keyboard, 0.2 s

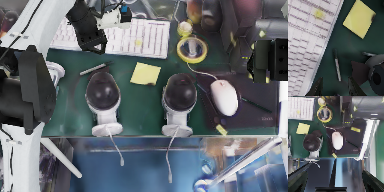R 260 425 272, -3 90 43, 100 3 1, 92. L -101 621 458, 24 97 6, 30 -1 -95, 43. Camera 727, 3 90 44, 100 -4 0

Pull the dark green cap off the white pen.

L> d4 f11 w1 x1
